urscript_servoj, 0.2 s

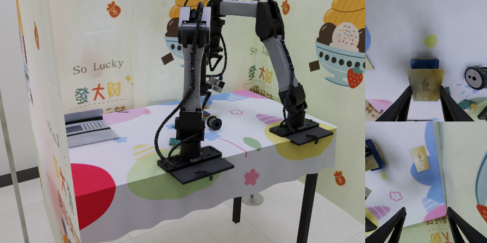R joints 13 118 118 -83 -2 -59, 405 -135 168, 11 5 -99, 94 -31 9, 75. L joints -38 109 80 -61 0 56, 272 15 57, 0 0 -100, -100 8 0, 53. Camera -823 785 523, 78 -50 -37, -54 -84 0
servoj([0.2247, 2.0549, 2.0529, -1.4513, -0.0267, -1.0293]) # right
rq_move(49) # right
servoj([-0.6714, 1.8982, 1.3960, -1.0716, -0.0058, 0.9762]) # left
rq_move(111) # left

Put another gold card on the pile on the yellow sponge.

rq_move(48) # right
servoj([-0.6706, 1.9444, 1.3760, -1.0228, -0.0061, 0.9622]) # left
rq_move(127) # left
